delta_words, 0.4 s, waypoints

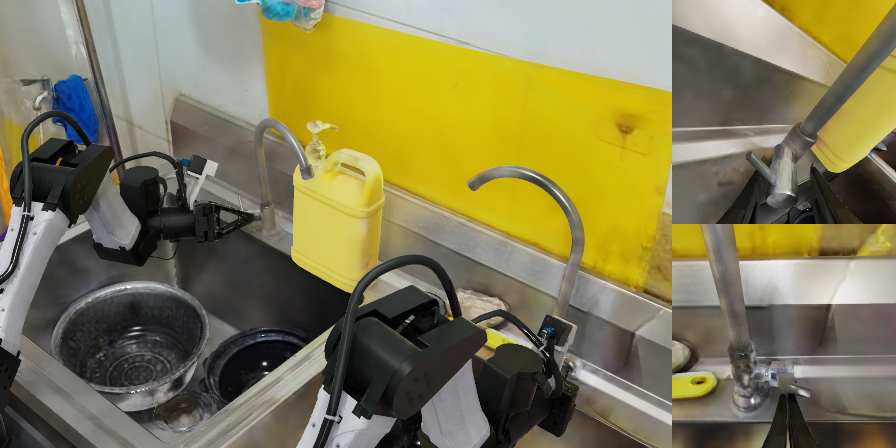R 302 817 859, 64 21 74, 76 0 -65, 0. L -159 837 1268, 97 6 25, 24 -45 -86, 36. Camera 874, 0 56 83, 100 0 0

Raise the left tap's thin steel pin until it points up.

R left 1 down 2 tipaway 0 L right 0 tipaway 0 close 21
